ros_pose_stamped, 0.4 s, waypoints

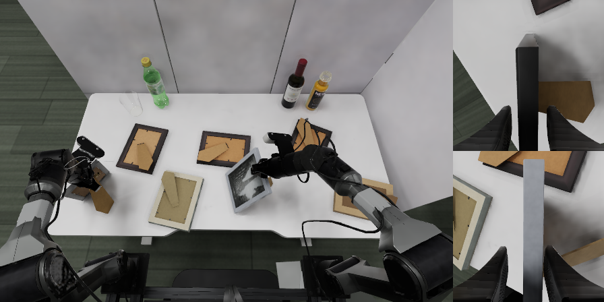R 276 -91 165, 19 53 -83, 22 -84 -49, 27. L 246 436 161, 18 27 -94, -48 -81 -33, 27. Camera 3 -5 848, 44 2 -90, 3 -100 -1
right_pose: {position: {x: 0.2761, y: -0.0912, z: 0.1652}, orientation: {x: -0.952, y: -0.083, z: -0.122, w: 0.269}}
right_gripper: {position: 0.0272}
left_pose: {position: {x: 0.2461, y: 0.4357, z: 0.1610}, orientation: {x: -0.951, y: 0.262, z: -0.054, w: 0.158}}
left_gripper: {position: 0.0271}

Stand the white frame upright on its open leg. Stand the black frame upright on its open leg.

right_pose: {position: {x: 0.2758, y: -0.0934, z: 0.1608}, orientation: {x: -0.953, y: -0.078, z: -0.124, w: 0.266}}
right_gripper: {position: 0.0000}
left_pose: {position: {x: 0.2430, y: 0.4370, z: 0.1590}, orientation: {x: -0.949, y: 0.266, z: -0.047, w: 0.161}}
left_gripper: {position: 0.0000}
